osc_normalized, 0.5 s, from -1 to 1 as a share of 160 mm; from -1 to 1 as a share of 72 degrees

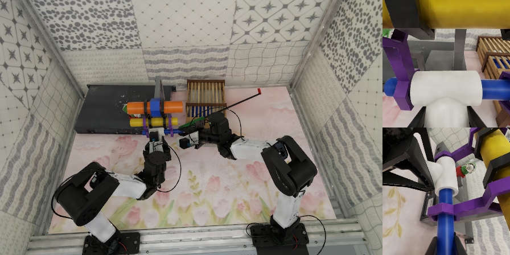R 379 35 149, 42 86 -30, 58 0 81, 19. L 361 134 127, 98 5 -18, 5 -100 -1, 41. Camera -138 5 928, 57 -1 -82, -5 -100 -2

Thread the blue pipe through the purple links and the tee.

[-0.019, 0.069, 0.009, -0.012, 0.000, -0.030, 1.00, -0.010, -0.066, 0.002, 0.001, 0.002, -0.041, 1.00]
